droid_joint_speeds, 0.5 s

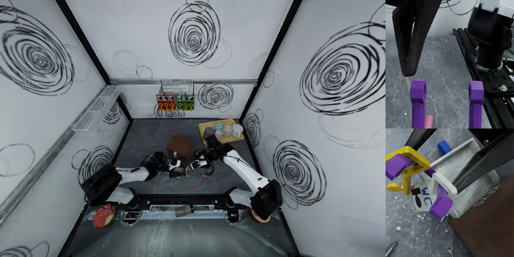R joints 28 71 58 -56 -36 -90, 184 -91 187, -1 66 -75, 82 44 37, 39. L joints -42 83 23 44 56 13, 147 -17 161, -16 -98 -14, -99 16 1, 40. Camera -121 -57 892, 64 -1 -77, -1 -100 1

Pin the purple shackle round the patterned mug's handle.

[-0.37, -0.21, -0.58, 0.25, -0.19, 0.27, 0.60, 0.00, 0.00, 0.00, 0.00, 0.00, 0.00, 0.70]
